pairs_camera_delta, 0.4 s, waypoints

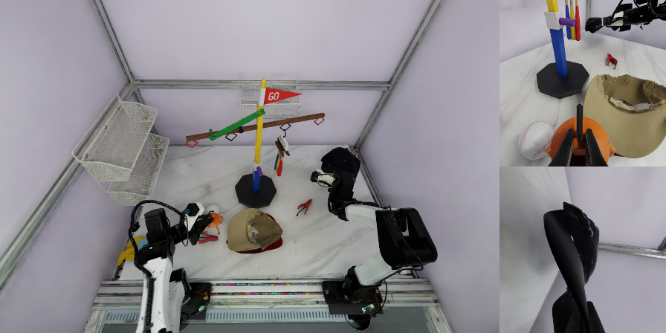R 400 31 935, 37 -49 79, 10 -82 -56, 4. L -147 189 764, 75 -26 61, 62 61 -50, 12. Camera 885, 1 -64 -77

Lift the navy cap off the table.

R: position x=+0 y=+0 z=+0 rotation rx=+0.1 ry=+0.0 rz=+0.0 grip=-4 | L: position x=-19 y=-73 z=+47 rotation rx=+2.7 ry=-1.9 rz=+0.0 grip=-12
